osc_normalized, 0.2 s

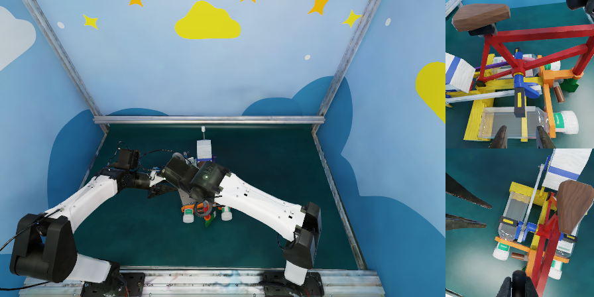R 242 27 236, 47 18 -86, 37 -93 1, 11. L 294 112 165, 13 -87 -48, -99 -7 -13, 27. Camera -99 -61 871, 63 -1 -78, -1 -100 0

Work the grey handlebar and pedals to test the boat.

[-0.008, 0.009, -0.005, 0.009, -0.004, -0.005, 0.99, 0.000, 0.000, 0.000, 0.000, 0.000, 0.000, 0.40]
